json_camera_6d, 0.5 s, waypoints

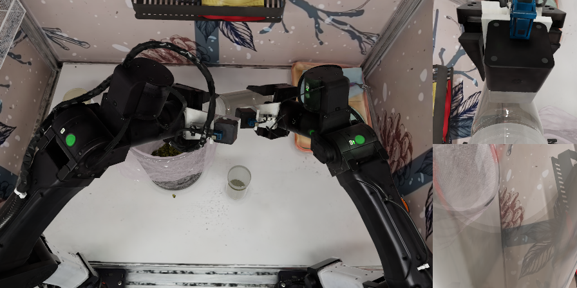R 75 -90 657, -66 -34 67, 9 -92 -37, 54. L -10 -62 565, 66 -22 72, -7 93 35, 53. Camera 915, 2 -44 -90
{"right": {"position": [0.075, -0.090, 0.657], "rotation": [-0.744, 0.182, -0.643, 0.095, -0.924, -0.371], "gripper": 0.054}, "left": {"position": [-0.010, -0.062, 0.565], "rotation": [0.746, 0.283, -0.602, -0.072, 0.934, 0.349], "gripper": 0.053}}

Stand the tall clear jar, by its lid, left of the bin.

{"right": {"position": [0.075, -0.086, 0.660], "rotation": [-0.743, 0.173, -0.647, 0.085, -0.934, -0.348], "gripper": 0.013}, "left": {"position": [-0.010, -0.060, 0.570], "rotation": [0.756, 0.231, -0.612, -0.042, 0.951, 0.307], "gripper": 0.012}}
